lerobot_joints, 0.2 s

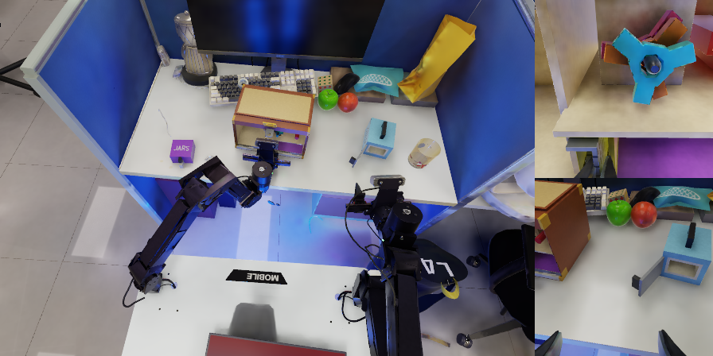R joints -7 26 24 -16 -15 -3, 264 -295 198, 93 12 -33, 12 -99 -2, 56. L joints -43 145 74 66 -36 -2, 499 -11 37, 99 -11 -9, -11 -99 1, 6. Camera -118 -21 908, 48 1 -88, 6 -100 2
{"right_j1.pos": -7.0, "right_j2.pos": 26.4, "right_j3.pos": 23.7, "right_j4.pos": -15.6, "right_j5.pos": -14.9, "right_j6.pos": -3.4, "right_grip.pos": 64, "left_j1.pos": -43.5, "left_j2.pos": 144.5, "left_j3.pos": 73.6, "left_j4.pos": 65.8, "left_j5.pos": -36.3, "left_j6.pos": -1.6, "left_grip.pos": 6}

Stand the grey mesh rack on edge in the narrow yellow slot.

{"right_j1.pos": -7.0, "right_j2.pos": 26.4, "right_j3.pos": 23.7, "right_j4.pos": -15.6, "right_j5.pos": -14.9, "right_j6.pos": -3.4, "right_grip.pos": 66, "left_j1.pos": -43.3, "left_j2.pos": 144.6, "left_j3.pos": 73.6, "left_j4.pos": 65.9, "left_j5.pos": -35.8, "left_j6.pos": -1.5, "left_grip.pos": 20}
